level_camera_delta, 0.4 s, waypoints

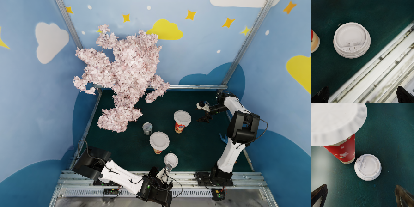R 310 738 508, -76 65 9, 11 -1 99, 91. L 61 823 144, 46 72 51, 74 1 -67, 91. Camera 888, 1 77 64, 100 -1 0

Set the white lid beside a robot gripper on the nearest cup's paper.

R464570524496478518501 L500500500500500500501
